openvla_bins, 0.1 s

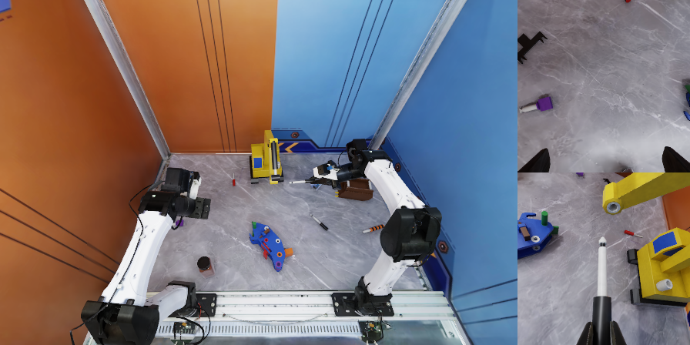R 209 30 813, -81 25 53, -9 -95 31, 14. L -222 125 756, 7 21 98, 99 10 -9, 86. Camera 874, 0 -65 -76

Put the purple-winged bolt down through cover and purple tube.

128 128 128 128 128 128 0 128 128 128 128 128 128 231
